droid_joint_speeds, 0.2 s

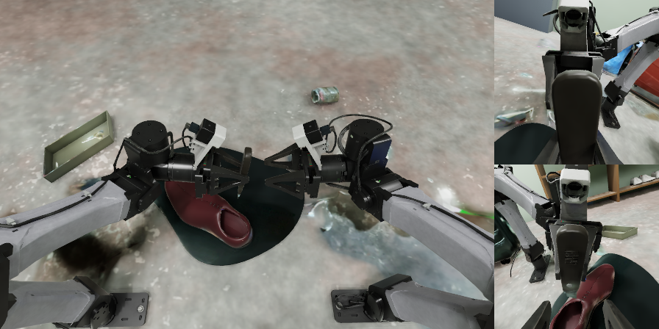R joints 19 75 41 16 -69 -3, 245 -63 240, 1 99 -10, 97 -4 -26, 52. L joints -33 85 44 32 61 -11, 239 -4 241, -7 -99 -9, -95 4 31, 29. Camera -4 1 724, 48 -3 -88, -1 -100 2

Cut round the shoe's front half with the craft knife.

[-0.01, 0.15, 0.64, -1.10, -0.05, -0.58, 0.43, 0.07, -0.09, 0.20, -0.68, 0.06, 0.34, 1.00]
